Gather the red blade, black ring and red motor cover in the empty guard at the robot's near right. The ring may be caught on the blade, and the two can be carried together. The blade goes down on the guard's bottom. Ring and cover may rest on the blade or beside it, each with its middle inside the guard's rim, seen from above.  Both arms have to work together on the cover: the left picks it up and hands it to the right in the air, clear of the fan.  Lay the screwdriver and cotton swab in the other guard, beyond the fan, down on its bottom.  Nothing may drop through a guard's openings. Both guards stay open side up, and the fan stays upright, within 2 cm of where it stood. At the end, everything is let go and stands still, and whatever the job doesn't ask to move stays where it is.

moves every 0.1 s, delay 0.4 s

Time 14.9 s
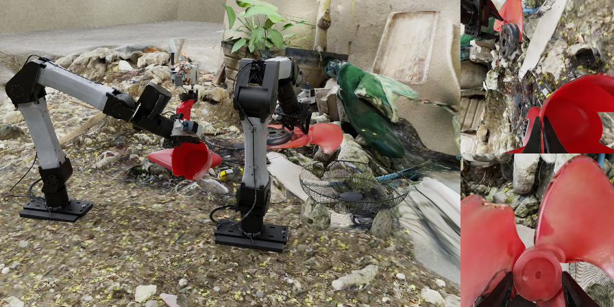C523 R557605537538589524566493425057 L475603511579550535479576439005

R518496459497506498490 L524485513488497477496
R519496458497506499490 L523484514487497475496
R517496462497505499490 L521484513488498477496
R517496461498505499490 L521484515488497476496
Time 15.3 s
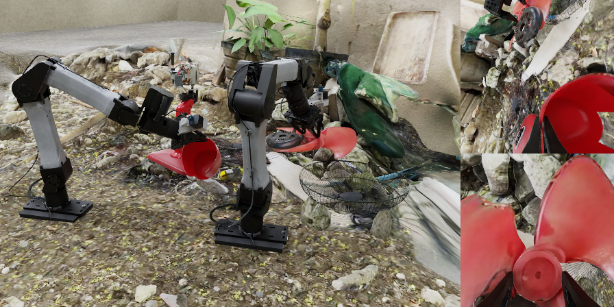C523 R564604527541589520558491419057 L480602516583542536494571430005

R516497461498505500490 L521483516488497475496
R514498465498504500490 L520484514489498476496
R516496465499505500490 L519483516489498476496
R515497465499504500490 L519480517489497474496
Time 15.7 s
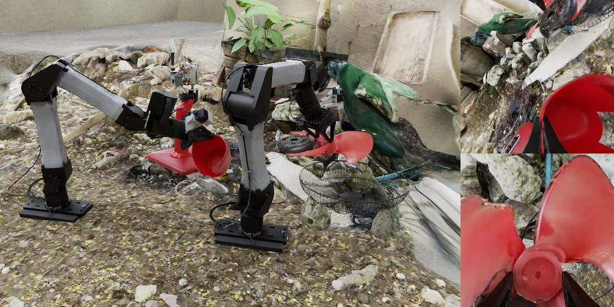C523 R572604515545588514550489414057 L485602521586533538510564424005

R513497468500504500490 L518478516490498475496
R514503467500504499490 L519477519489497473496
R516508469500503499490 L521472523489496471496
R512507476 L518470519491497473496
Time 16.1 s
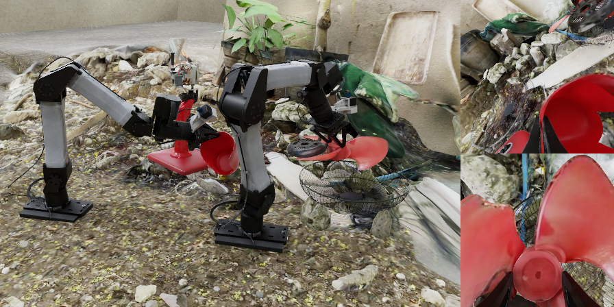C523 R578603504547588508542486410057 L490602526588525541523554419005

R511513482501501498490 L518470522491496472496
R509518488502500497490 L517471524490495471496
R506516492 L514472521492496475496
R505514495502499498490 L511475522492496476496
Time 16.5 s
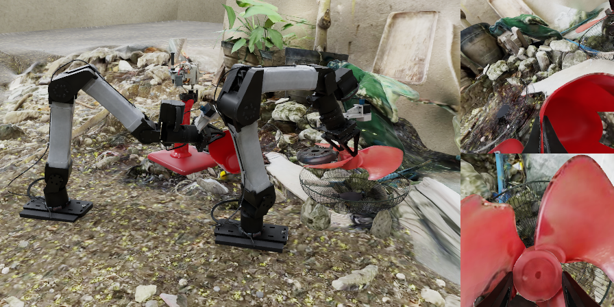C523 R584605493547588502534485407057 L495604532588516545536540416005

R506510500503498496490 L509475520493497476496
R504513501503498497490 L511476520494497476496
R502511500502499498490 L508480517495497480496
R503506500503499497490 L506481515495498482496
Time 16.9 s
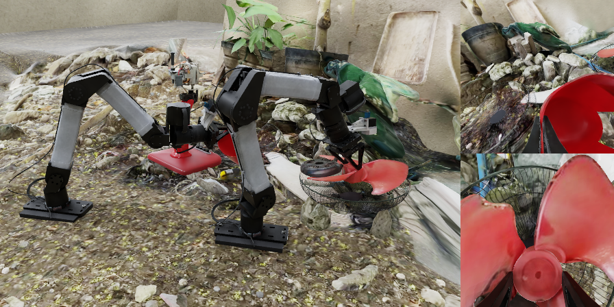C523 R586613488546589500532484407057 L499602538587507550547526415005

R503504501503499497490 L505480513496498483496
R502504500502499498490 L505480513497498483496
R501503500502499498490 L505484513497498484496
R501503500 L504486512498499485496
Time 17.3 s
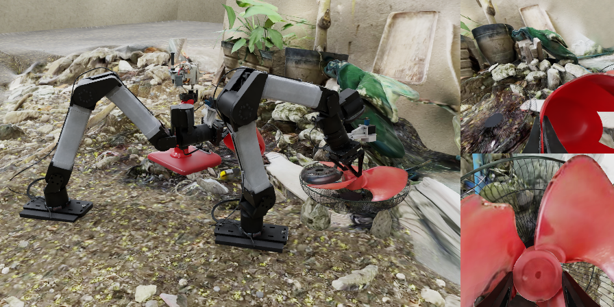C523 R586618488547589501532484407057 L502601543584499554553513416005

R501505499 L504486513498499485496
R500503499 L503485510499499487496
L502485508500500488496
L500485505500501490496
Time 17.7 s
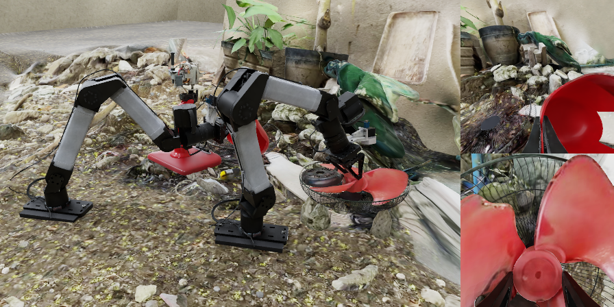C523 R587620488548588501532484407057 L504599546582495557557505418005

L500486504501501491496
L500487503501501492496
L500487503502501492496
L500488503502501493496
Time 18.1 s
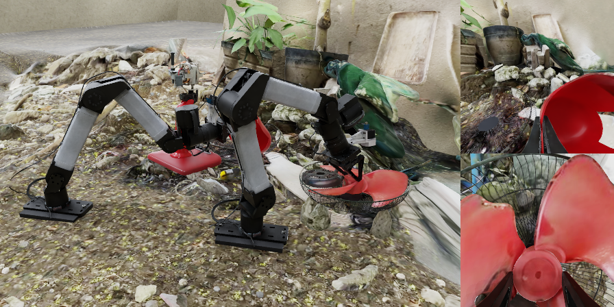C523 R587622488548588501532484407057 L505599548581493559559500419005

L500491501501502494496
L500493499501502496496
L501495497501502497496
L502498497
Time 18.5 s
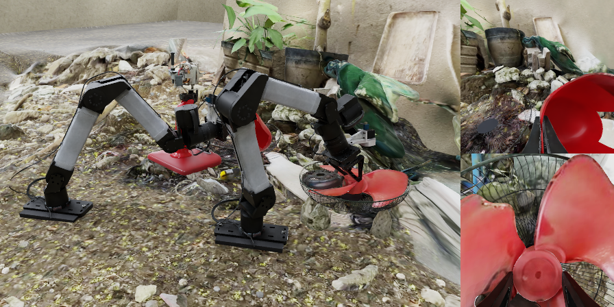C523 R587622488549587502532485407057 L505598549580490559559498420005

L502501498
L501502498
L501502499
hold
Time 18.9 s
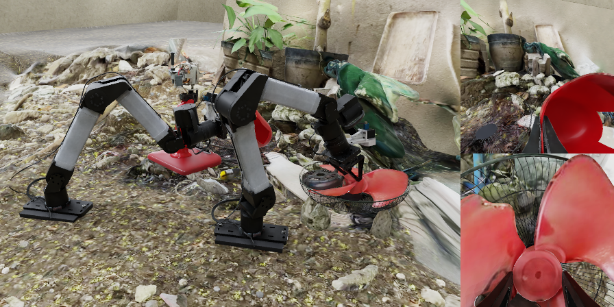C523 R587621488549587503532485407057 L505595550580485559559496419005

hold
hold
hold
R500500500500500500517
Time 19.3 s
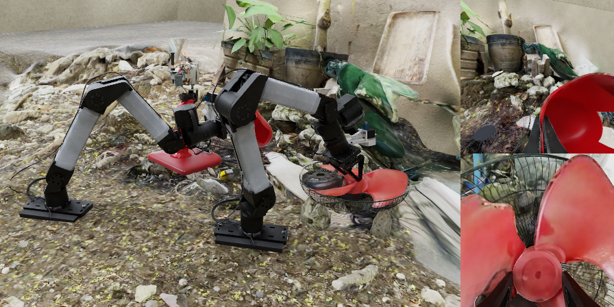C523 R587621488549587503532485407057 L505595549580485558558496419005

R500500500500500500517
R500500500500500500515
hold
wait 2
R494490500
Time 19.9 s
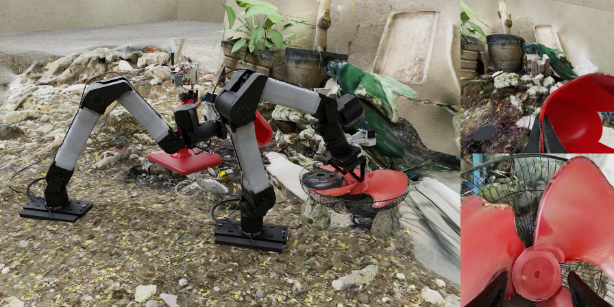C523 R587621488549587503533485407072 L505595549580485558558496419005

R490480500
R478464501502501503500
R469451503505502505500
R460456508510503509493
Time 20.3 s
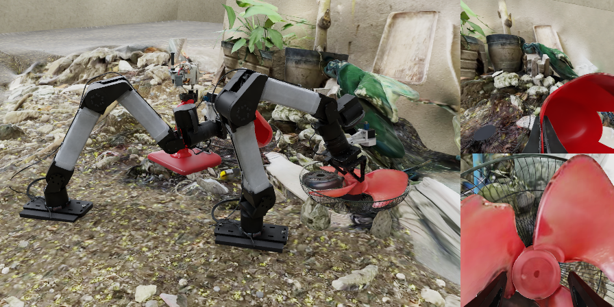C523 R587621488549587503533485407073 L505595549580485558558496419005

R451470511513504515493
R458490508510504517500
R457495510511504519495
R456493513514505520495
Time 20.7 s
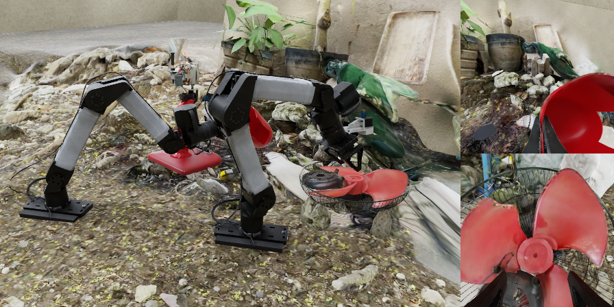C523 R583610488550586506532488406071 L505596549580485558558496419005

R451487517517505520492
R449482518519505520494
R447483519519505520492
R447484519519505521494
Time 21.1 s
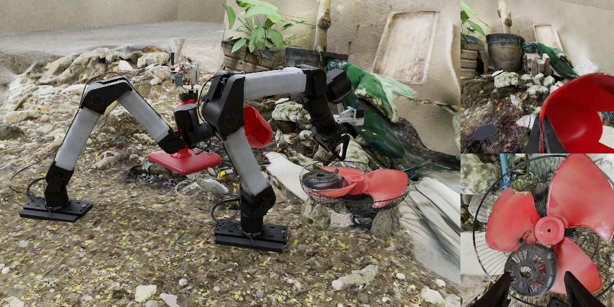C523 R572605490539591514529502404063 L505596549580485558558496419005

R446485519519505522492
R447485519519506522495
R459488515514504518500
R459489516513504518495
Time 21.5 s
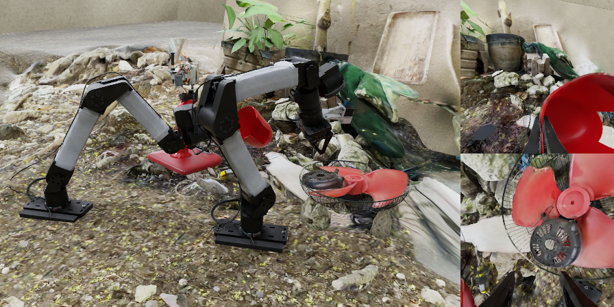C523 R559600495526592529523523405053 L505596549580485558558496419005

R457490517513504519495
R462492515511504516500
R459494514512505517500
R457497514511505519500
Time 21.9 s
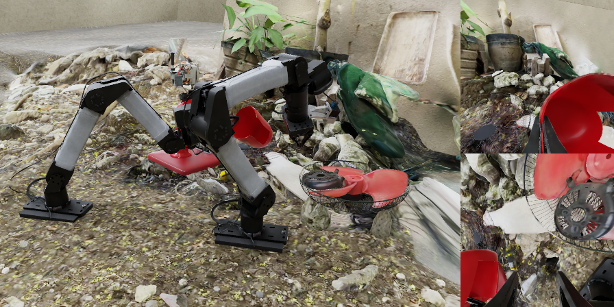C523 R546597500514589544514542410046 L505596549580485558558496419005

R462498514510505518500
R463496517511506517494
R466496518510507517494
R466496518510506516500
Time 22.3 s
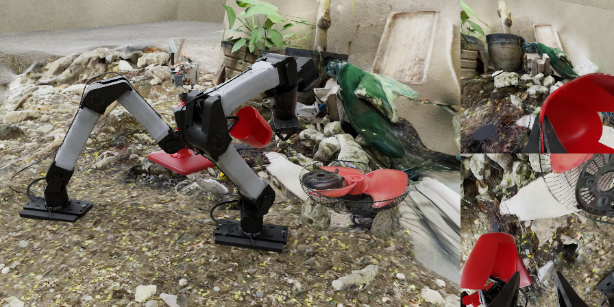C523 R534594504505583555506555417042 L505596549580485558558496419005

R479495514508507513500
R485496513506508510500
R489497513505508508500
R487498512504506507500
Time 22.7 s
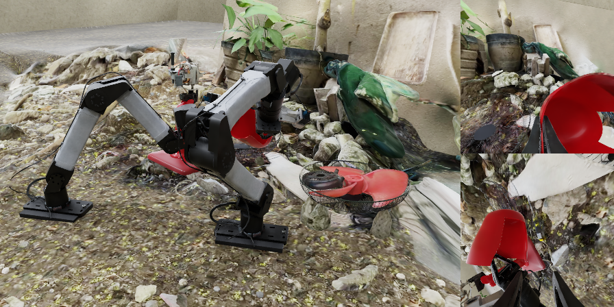C523 R521593508493577564497564423037 L505596549580485558558496419005

R491498510504506506500
R495497509503506505500
R496497508503506504500
R495497508503505503500
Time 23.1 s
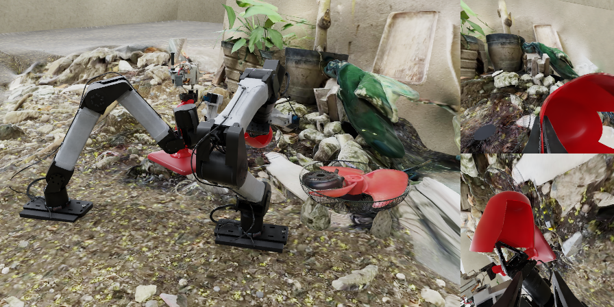C523 R513593510486571569489568427037 L505596549580485558558496419005

R494498508503504503500
R495498507503504503500
R499498506502504502500
R501498505502503501500
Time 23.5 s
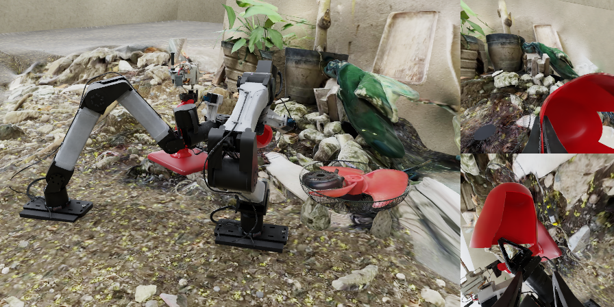C523 R510593512485569571483569430037 L505596549580485558558496419005

R502498504
R501499503
R501498503
R501499503
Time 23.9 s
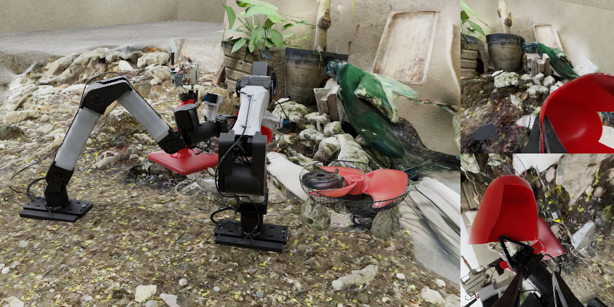C523 R508593513484567573480570431037 L505596549580485558558496419005

R501499502
hold
hold
hold
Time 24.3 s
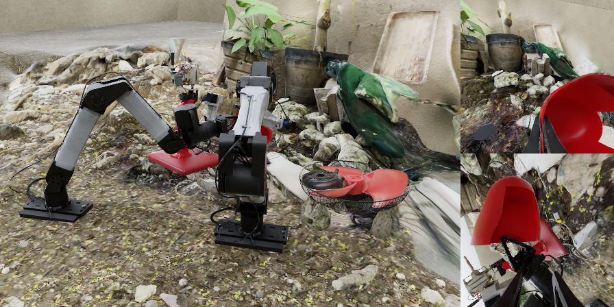C523 R509593514484566573479570432037 L505596549580485558558496419005

R500507507498500499500
R501515513
R502524521497500498500
R503526523497500498500
R503519522
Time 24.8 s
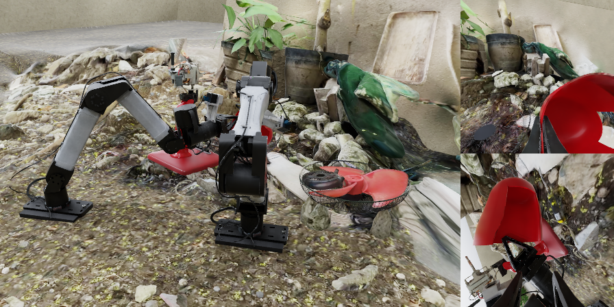C523 R509592514485566574479571433037 L505596549580485558558496419005

R502512520
R501509518
R499508515
R499507513
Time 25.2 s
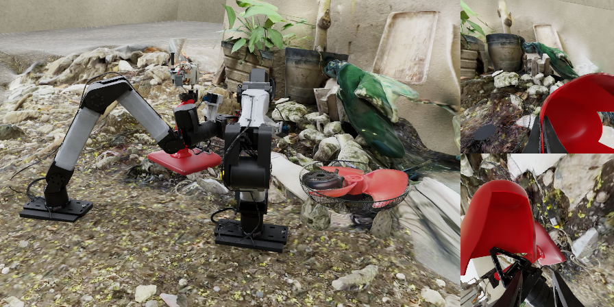C523 R509600519485570570480567429037 L505596549580485558558496419005

R500504509
R501503508
R500504507
R499506507
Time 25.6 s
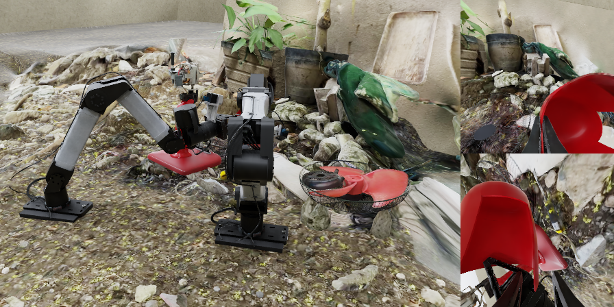C523 R509604524485569571481568429037 L505596549580485558558496419005

R499508507
R500507506
R500504504500501500463
R500502503500500500463
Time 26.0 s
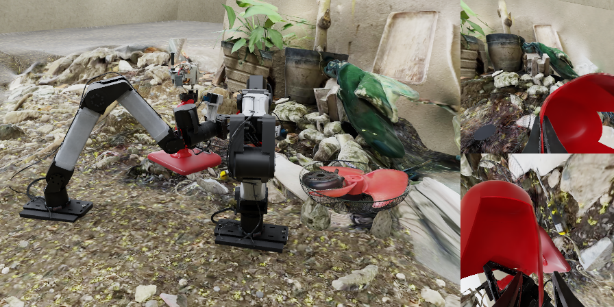C523 R508605526486568572481569430037 L505596549580485558558496419005

R500501501500500500486
L501501498
L501501498
L501501498
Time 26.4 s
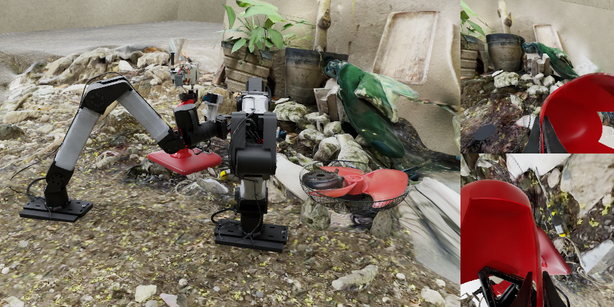C523 R508607528486568572480569430009 L505595550580485559559496419005

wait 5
L501501499500501501528
L501501499500501501528
L500501500500500501520
R500496500 L498501502
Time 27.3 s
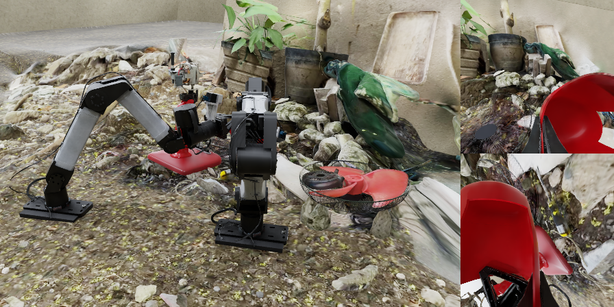C523 R508607528486568572480569431004 L505595550579485559559495420005

R501494501 L498501502
R501494501 L498501503
R500495501 L488503496
R500495501 L479505489
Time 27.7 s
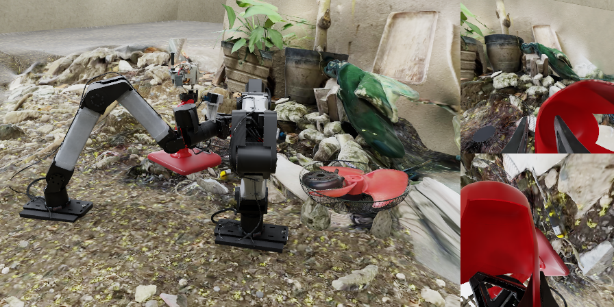C523 R508609528486570570481568429004 L505595549581485557557497418032

R504494500499500498496 L467506482
R508492499498499496496 L460495477499499498500
R511489498497497494496 L457484476499499495500
R509490499498498495496 L469480485500498494500
R511492496496496493496 L467481489499498496500
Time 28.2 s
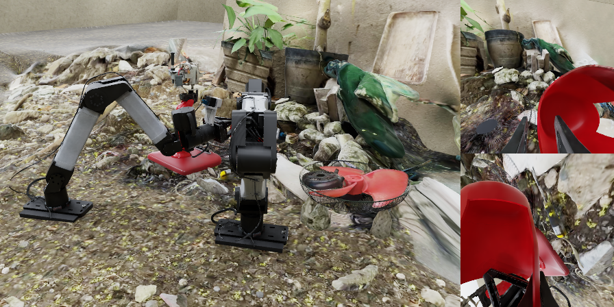C523 R508609528486570570482567429004 L502600548581489558558499418032

R514492493493494491496 L463485492497498500500
R520488492492493489496 L453489490495498503500
R515490493494493492496 L465488493496499502500
R517491489491491489496 L472494494496499503500
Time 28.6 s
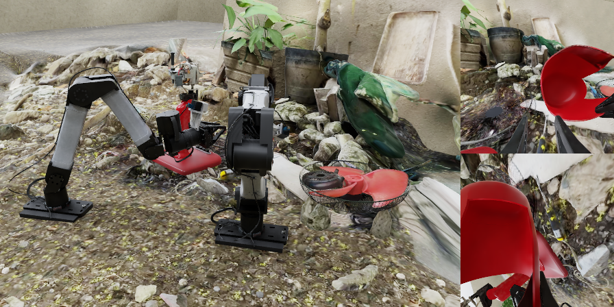C523 R511606527488572568486567427004 L492600540582490557557499418032

R521491486488489487496 L476504495495499505500
R528484485486488483496 L472509495494499507505
R532482484486487481496 L470505494494499506505
R532487480483487480496 L470502494495499506500
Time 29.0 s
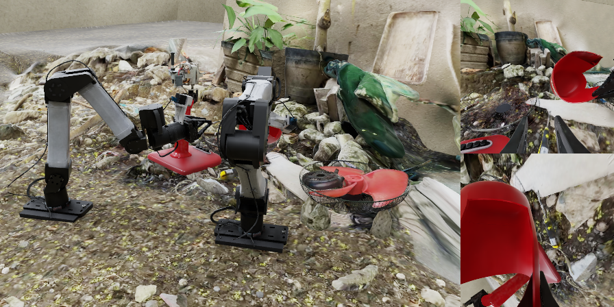C523 R518603526494578563495563422004 L480594538581491558558498419032

R534489477482487480496 L470504495495499506500
R535489477481487480496 L470507495494499507500
R536490477481487480496 L470509495494499508500
R537491477480487481496 L470510495494499508500
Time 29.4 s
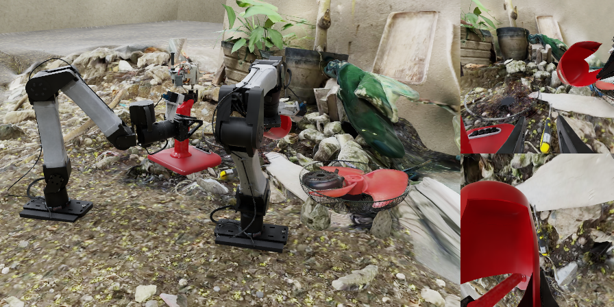C523 R527598524501584554511553416004 L472594536581497558558498419037

R538491476480487481496 L470511495494499508500
R540492477479487481496 L470513495494500509500
R540492477479487481496 L471513494494500509500
R541493477479487482496 L470513495494499509505
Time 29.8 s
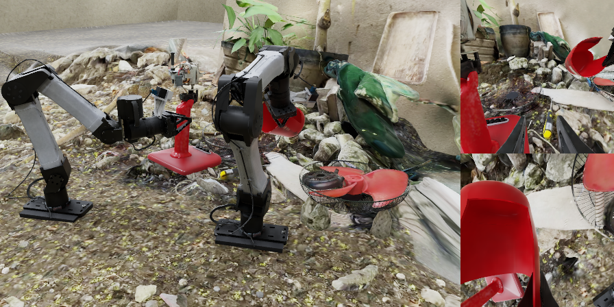C523 R538593520514590541529536412004 L463591534581501558558497419037

R542493477479487482496 L470515496493499510505
R544494477478487483496 L470517496493500510500
R545495478478487483496 L470518496493500511500
R546496479478488483496 L470519495493500511500
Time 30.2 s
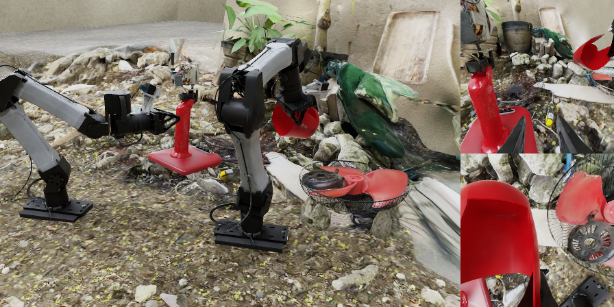C523 R551590515527592528544514411004 L455589532581506558558497419038

R547496480479488483496 L470519494493500511500
R535495487485491487496 L479518496494500509500
R536495488485491487496 L479516497494499508500
R539496488484491486496 L478513497494499508500
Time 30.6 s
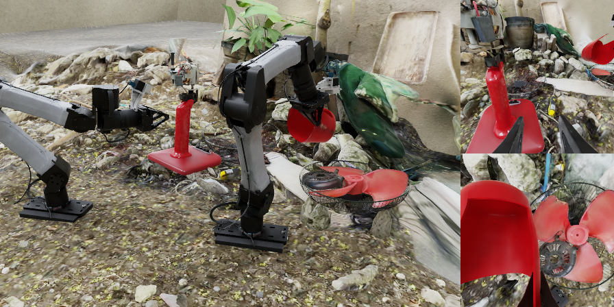C523 R564589509540591514555488417004 L446587530581512558558497419041

R533498490487494489496 L481510498495499506500
R537503488486494489496 L481506497496499505505
R539509487484493488496 L480501497496500504505
R535510488486494490496 L483499498496500503500
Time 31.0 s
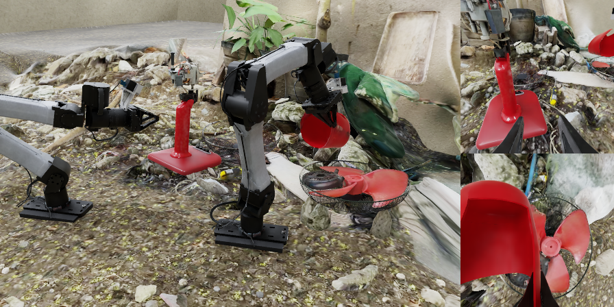C523 R575588504550586504560468427004 L439589528580518557558498419041

R530516492489495492496 L484499498496499503500
R524518497494497493496 L486501497496500503500
R521521497495498494496 L486501497497500503500
R518518497497499495496 L488499498497499502500
